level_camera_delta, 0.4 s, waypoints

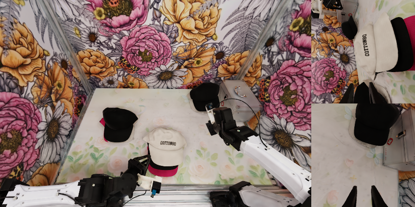R 315 620 395, 17 68 71, 89 -41 18, 23. L -32 608 195, 57 37 73, -13 92 -37, 26. Camera 795, 0 76 64, 100 0 0

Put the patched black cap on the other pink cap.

done
